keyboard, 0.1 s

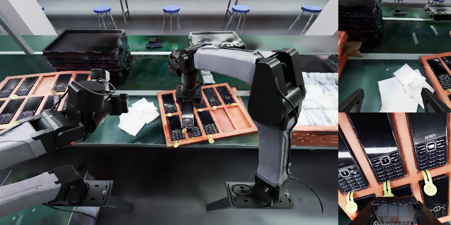R 83 474 412, 7 99 8, 99 -6 -11, 56. L -205 373 363, 4 42 90, 100 -3 -3, 84. Camera 557, 0 79 61, 100 1 0

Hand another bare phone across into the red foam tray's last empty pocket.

R> d12 f1 w1 k1 q1 x7 L> a26 r6 w6 k1 q1 x4
